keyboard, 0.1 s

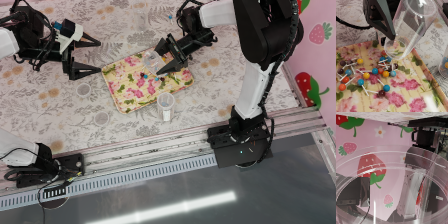R -35 577 385, -86 24 -46, 49 13 -86, 54. L -211 538 387, 93 35 11, 12 -1 -99, 94. Camera 710, 1 93 36, 100 -1 0

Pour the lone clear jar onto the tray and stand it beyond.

R> x15
